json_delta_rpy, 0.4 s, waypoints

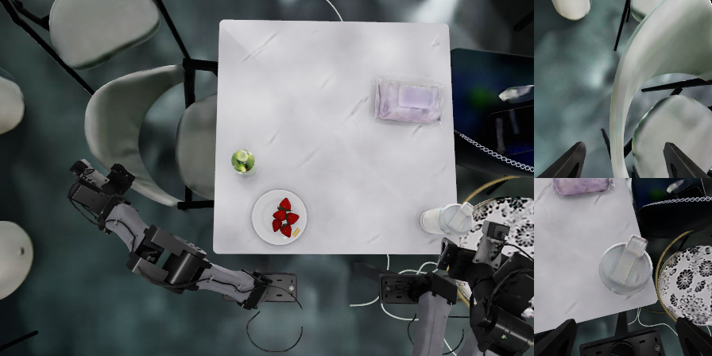R 126 -255 228, 56 -13 -82, -22 -98 1, 92. L 307 652 25, 55 33 -77, 70 -69 21, 73. Camera 155 191 1136, 14 1 -99, 1 -100 -1

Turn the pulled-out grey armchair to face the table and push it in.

{"right": {"position": {"x": 0.2, "y": -0.3, "z": -0.1}}, "left": {"position": {"x": -23.3, "y": 15.8, "z": 11.1}, "rotation": {"roll": 1.8, "pitch": 1.5, "yaw": 2.3}, "grip": 0.80}}
